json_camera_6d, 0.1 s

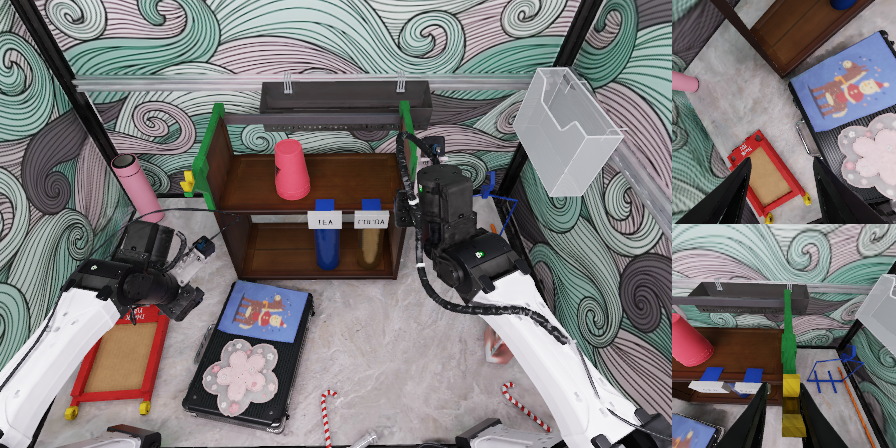R 145 -68 690, -1 -51 86, 100 -3 0, 33. L -302 135 782, 5 23 97, 78 60 -18, 64. Camera 880, -1 -65 -76
{"right": {"position": [0.145, -0.068, 0.690], "rotation": [-0.026, -0.862, -0.506, 1.000, -0.027, -0.004], "gripper": 0.033}, "left": {"position": [-0.302, 0.135, 0.782], "rotation": [0.627, -0.766, 0.143, 0.777, 0.602, -0.183], "gripper": 0.064}}

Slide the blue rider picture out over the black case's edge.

{"right": {"position": [0.152, -0.054, 0.674], "rotation": [-0.015, -0.867, -0.497, 1.000, -0.005, -0.021], "gripper": 0.033}, "left": {"position": [-0.298, 0.142, 0.801], "rotation": [0.896, -0.406, 0.179, 0.431, 0.892, -0.135], "gripper": 0.071}}
